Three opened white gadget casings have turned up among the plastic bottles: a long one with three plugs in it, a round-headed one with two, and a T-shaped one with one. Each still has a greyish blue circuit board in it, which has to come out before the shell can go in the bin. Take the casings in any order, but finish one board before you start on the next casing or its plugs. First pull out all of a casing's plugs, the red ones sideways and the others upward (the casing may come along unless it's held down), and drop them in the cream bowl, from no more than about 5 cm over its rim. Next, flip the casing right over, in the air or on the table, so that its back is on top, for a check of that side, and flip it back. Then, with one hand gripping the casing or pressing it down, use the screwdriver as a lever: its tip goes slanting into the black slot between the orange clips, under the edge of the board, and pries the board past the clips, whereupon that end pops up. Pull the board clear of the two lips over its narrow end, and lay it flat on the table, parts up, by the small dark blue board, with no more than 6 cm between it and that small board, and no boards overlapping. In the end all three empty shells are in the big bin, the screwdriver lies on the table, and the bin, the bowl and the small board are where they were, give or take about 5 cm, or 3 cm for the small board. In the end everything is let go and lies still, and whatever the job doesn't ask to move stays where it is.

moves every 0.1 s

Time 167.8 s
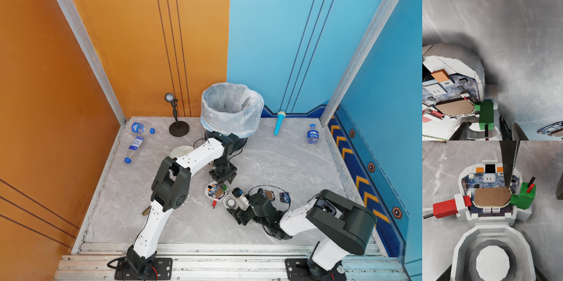C551 R522719343438558553566501575062 L515709360514597478583501555030

R527537481489501485490 L500512497499500500460
R527537481489501485490 L500508497499500501481
R527537480489501485490 L500507498499500500489
R527537480489501485490 L500507498499500500489
R526537480489501485490 L500507498499500500489
R526537481489501485490 L500507498
R527537481489501485490 L500507498
R527537481489501485490 L500507498
R526537480489501485490 L500507498
R526537481489501485490 L500507498
R527537481489501485490 L500507498
R527537480489501485490 L500507498
R526537480489501485490 L500507498
R526537481489501485490 L499503496
R527537480489501485490 L499500494498500500490
R527537481489501485490 L499492493
R527537481489501485490 L500483493498500499490
R526537480489501485490 L501475494499500498490
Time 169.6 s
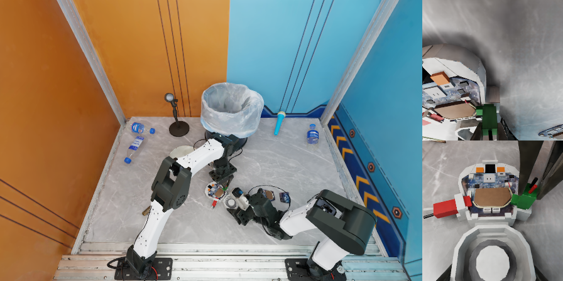C551 R522719343438558553566501575062 L515709359513596477583501556012

R527537480489501485490 L502465495500500496490
R527537481489501485490 L501455499505501495490
R527537481489501485490 L500448502509502493490
R527537480489501485490 L489444511515506494490
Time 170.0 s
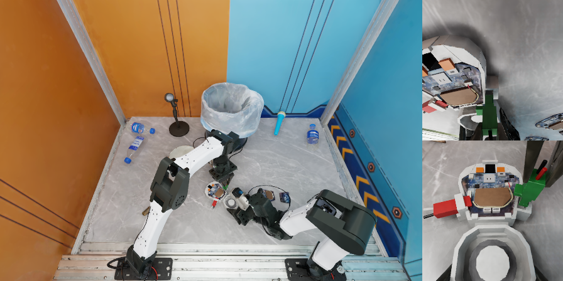C551 R522719343438558553566501575062 L515705359514596478583500556012

R527537480489501485490 L478443520520510495490
R527537480489501485490 L457452536524514500490
R527537481489501485490 L440464548525517505490
R527537481489501485490 L427475558526517509490
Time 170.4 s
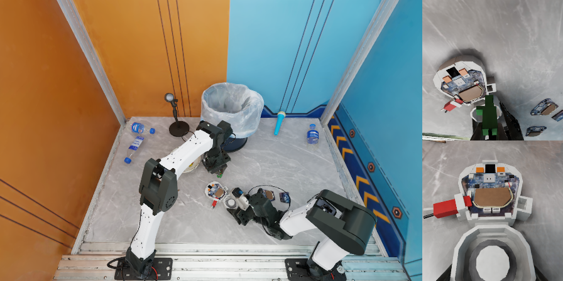C551 R522719343438558553566501575062 L506693368516599494589488545012

R527537480489501485490 L423480560526517511490
R527537480489501485490 L426480559526518510490
R527537481489501485490 L430476559527517510490
R527537480489501485490 L436479554525514507490
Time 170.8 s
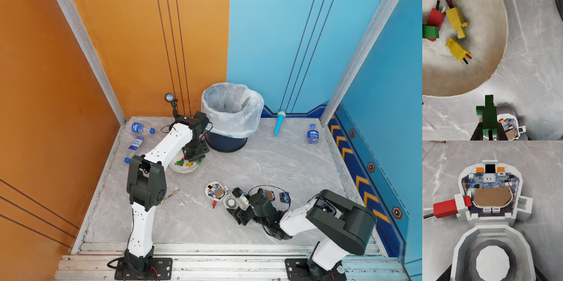C551 R522719343438558553566501575062 L484693384508599509594490532012

R526537480489501485490 L442484549522511506490
R527537480489501485490 L453493538516507504490
R527537481489501485490 L462499531512504503490
R527537480489501485490 L474498521509502502490
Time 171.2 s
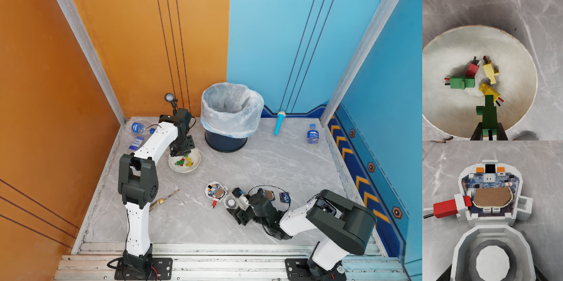C551 R522719343438558553566501575062 L471695392506598517595489528012

R527537480489501485490 L481498515506501502490
R527537481489501485490 L487496509505500502529
R527538480489501485490 L490495506504500502529
R526537480489501485490 L494489500503500502523
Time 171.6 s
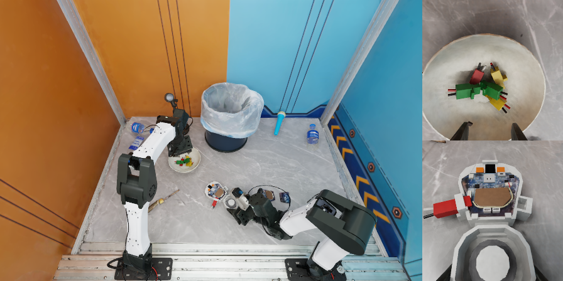C551 R522719343438558553566501575062 L468696394506598518595489528039

R527537480489501485490 L497481495502501501500
R527537481489501485490 L509472483502506498500
R527537480489501485490 L521464472503511495500
R526537480489501485490 L534467456504520490500
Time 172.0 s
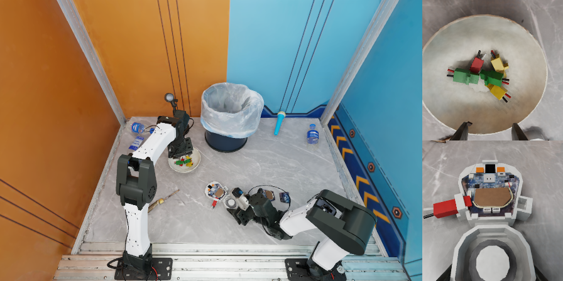C551 R522719343438558553566501575062 L471695388508599514596489524040

R527537481489501485490 L544473444503527485500
R527537481489501485490 L546485437501530483500
R527537480489501485490 L547493439500531482500
R527537480489501485490 L547498439500530482500
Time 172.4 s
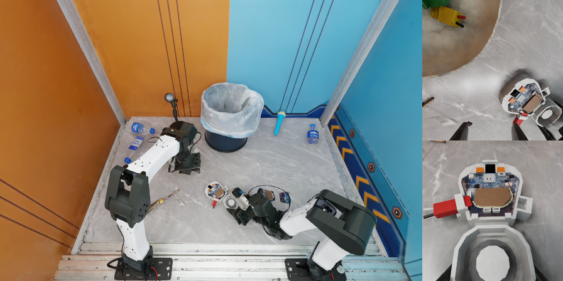C551 R522719343438558553566501575062 L483694368522597504597478502040

R527537480489501485490 L547499439500530482500
R527537480489501485490 L544499446501527483500
R527537481489501485490 L541500454503525483500
R527537480489501485490 L531507471505517487500
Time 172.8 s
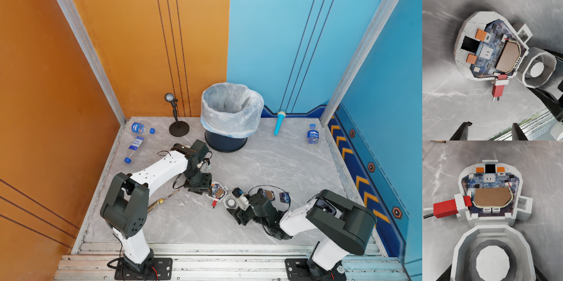C551 R522719343438558553566501575062 L497700345534593487590464477040

R526537480489501485490 L522512485506511490500
R527537480489501485490 L514514498507506493500
R527537480489501485490 L509515504507503495500
R527537481489501485490 L506510503505503496500
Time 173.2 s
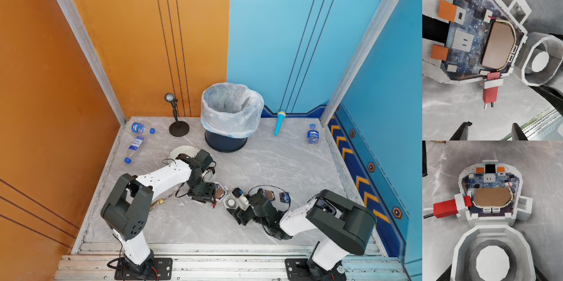C551 R522719343438558553566501575062 L500707340536592485587461472040

R527537480489501485490 L503507501503502498500
R526537480489501485490 L503502502503502498500
R527537480489501485490 L503500503503502498500
R527537481489501485490 L502499503503502498500
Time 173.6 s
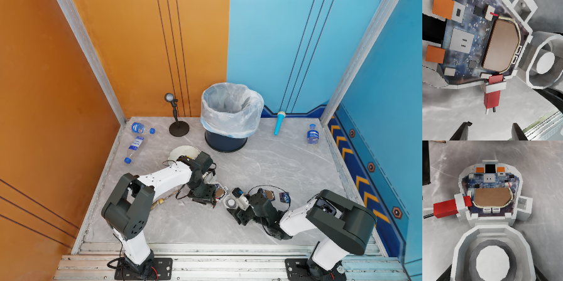C551 R522719343438558553566501575062 L500709340536592485587461471040

R527537480489501485490 L502498503503502498500
R527537480489501485490 L502498503502502498500
R527537480489501485490 L502498503502502498500
R527537480489501485490 L502498503502502498500
R527537481489501485490 L502497503503502498500
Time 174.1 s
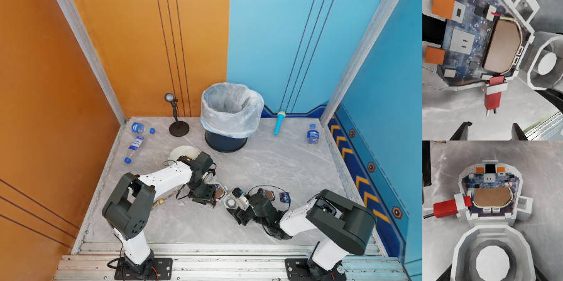C551 R522719343438558553566501575062 L500709340536592485587461471040

R527537481489501485490 L502496503503502498500
R527537480489501485490 L502496503503501498500
R526537480489501485490 L502496503503501498500
R527537480489501485490 L502496503503501498500
R527537481489501485490 L501496502502501498500
